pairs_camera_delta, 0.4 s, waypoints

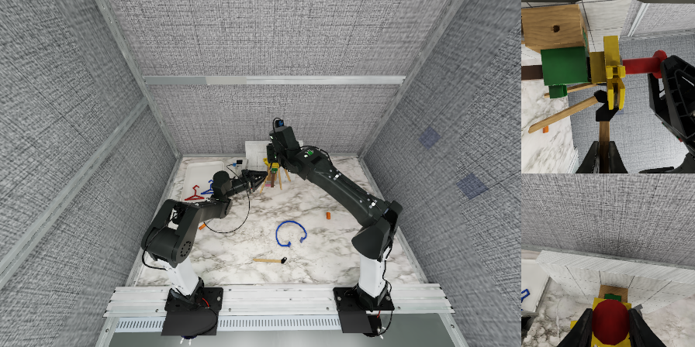R 62 -103 708, -14 -34 93, 99 -13 10, 34. L 19 6 724, 91 -37 20, -3 -55 -84, 10. Camera 796, 0 -64 -77

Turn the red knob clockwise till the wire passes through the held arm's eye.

R: position x=+1 y=+1 z=+2 rotation rx=-0.2 ry=+0.2 rz=-0.2 grip=+17 | L: position x=+0 y=+0 z=+0 grip=+18
